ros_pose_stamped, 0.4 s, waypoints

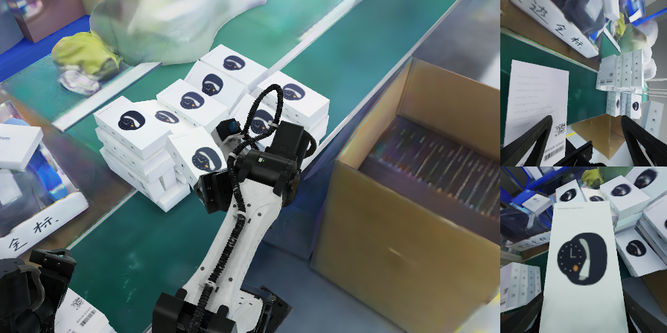R 169 -358 232, 79 -3 -62, -26 -93 -28, 79. L 265 -55 197, 55 -55 -63, 10 -70 71, 94. Camera -203 -6 912, 40 -48 -78, -77 -63 -1
right_pose: {position: {x: 0.1695, y: -0.3583, z: 0.2316}, orientation: {x: -0.881, y: 0.180, z: -0.431, w: 0.070}}
right_gripper: {position: 0.0792}
left_pose: {position: {x: 0.2650, y: -0.0547, z: 0.1973}, orientation: {x: 0.888, y: 0.156, z: 0.247, w: 0.354}}
left_gripper: {position: 0.0937}

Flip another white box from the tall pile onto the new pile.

right_pose: {position: {x: 0.1931, y: -0.3122, z: 0.2711}, orientation: {x: -0.819, y: 0.248, z: -0.485, w: 0.183}}
right_gripper: {position: 0.0697}
left_pose: {position: {x: 0.2711, y: -0.0683, z: 0.2345}, orientation: {x: 0.828, y: 0.164, z: 0.255, w: 0.473}}
left_gripper: {position: 0.0939}
